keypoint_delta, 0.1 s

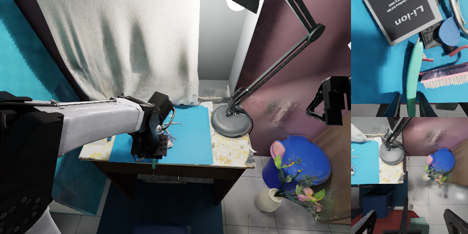R 277 250 192, 2 88 47, 100 1 -7, 95. L -88 552 255, 0 100 5, 100 0 -6, 28. Camera 570, -2 80 60, 100 3 0

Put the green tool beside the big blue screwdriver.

R500500500495500500504500500 L500505503506499501497500502
